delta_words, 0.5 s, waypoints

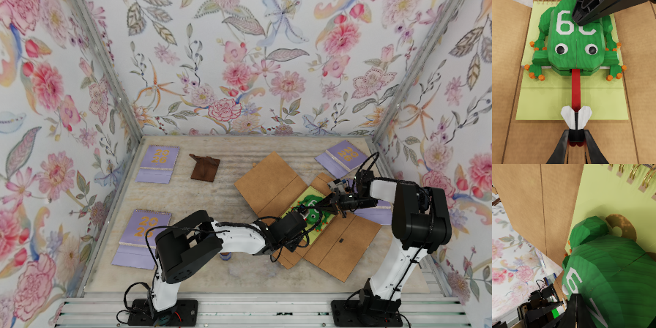R 277 821 478, -83 53 16, 50 84 -22, 0. L 175 830 383, 49 72 49, 72 -2 -69, 13. Camera 878, 1 77 64, 100 -1 0

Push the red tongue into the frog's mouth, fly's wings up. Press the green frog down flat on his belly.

R right 13 down 25 near 7 tipnear 3 cw 1 tipright 6 L right 14 up 4 away 16 tipaway 1 tipright 1 close 13
